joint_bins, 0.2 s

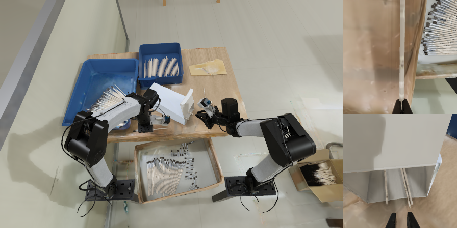R joints 17 95 31 27 -32 -19, 337 -109 59, 49 71 -50, 81 -59 -4, 14. L joints -30 103 69 -56 2 56, 271 147 46, 0 -2 -100, -100 -7 1, 3. Camera -102 25 861, 49 0 -87, -3 -100 -2

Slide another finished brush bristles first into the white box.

128 118 146 83 144 138 38 128 128 128 128 128 128 0
